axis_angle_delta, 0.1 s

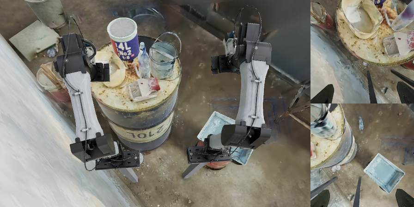R 283 -263 1187, 48 1 -88, 2 -100 0, 92. L 276 264 1188, 48 1 -88, -1 -100 -1, 92. Camera -198 48 1816, 46 -3 -89, -6 -100 -1

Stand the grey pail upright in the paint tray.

right position: 0.8 0.5 -0.4; rotation: 0.07 0.03 1.00 1.3
